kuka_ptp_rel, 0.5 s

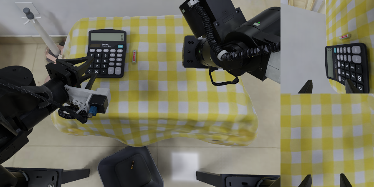R joints 36 91 64 -39 17 32, 324 -138 108, 49 -1 -87, -1 -100 1, 39. L joints -32 63 14 28 4 77, 275 127 111, 75 -54 -37, -44 1 -90, 45. Camera 64 -8 544, 33 3 -94, 3 -100 -2

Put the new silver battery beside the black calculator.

R: GRIP(40.5)
L: PTP_REL {A1 0.22, A2 0.01, A3 -0.02, A4 0.03, A5 0.20, A6 0.09}
L: GRIP(46.3)
